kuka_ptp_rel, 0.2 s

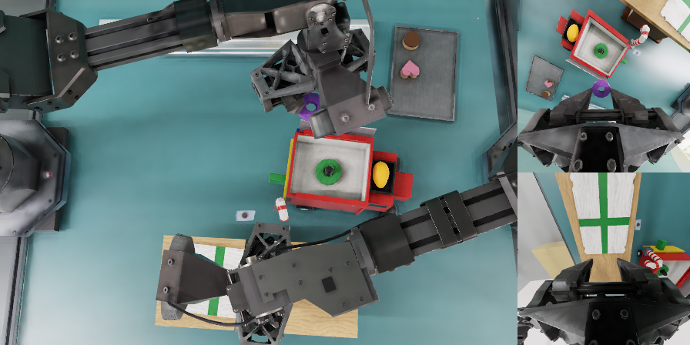R joints 20 31 -25 1 84 26, -176 6 134, 0 0 -100, 99 -11 0, 53. L joints 12 36 -40 -10 93 78, 77 -56 177, -17 -4 -99, -41 91 3, 39. Camera -167 -9 796, 23 4 -97, 1 -100 -4

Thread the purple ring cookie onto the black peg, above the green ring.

R: GRIP(52.9)
L: PTP_REL {A1 -2.98, A2 1.27, A3 -0.94, A4 0.11, A5 -0.13, A6 2.73}
L: GRIP(25.1)
